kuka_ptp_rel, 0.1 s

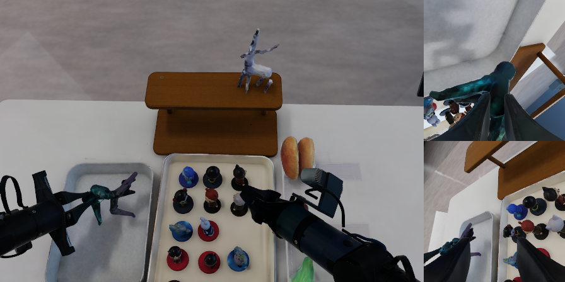R joints 41 75 -44 20 2 38, 293 -44 222, 65 60 -46, 5 -64 -77, 38. L joints 21 77 -34 -71 41 -29, 313 285 135, 64 -40 -65, 76 36 54, 12. Camera 5 -12 866, 52 7 -85, 6 -100 -4

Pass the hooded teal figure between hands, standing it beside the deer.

R: PTP_REL {A1 1.69, A2 1.24, A3 -0.34, A4 2.30, A5 -2.86, A6 2.03}
R: GRIP(37.0)
L: PTP_REL {A1 -3.36, A2 -1.71, A3 0.67, A4 -1.02, A5 -3.88, A6 0.73}
L: GRIP(0.0)
